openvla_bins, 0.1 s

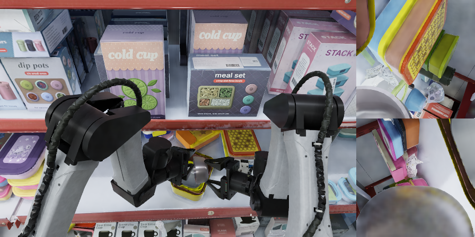R 94 166 726, -77 -14 62, 5 96 28, 67. L 41 123 726, 65 -13 75, 8 -97 -24, 47. Camera 757, 1 -73 -68

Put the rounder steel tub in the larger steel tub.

128 128 128 128 128 128 151 131 129 129 129 129 128 125
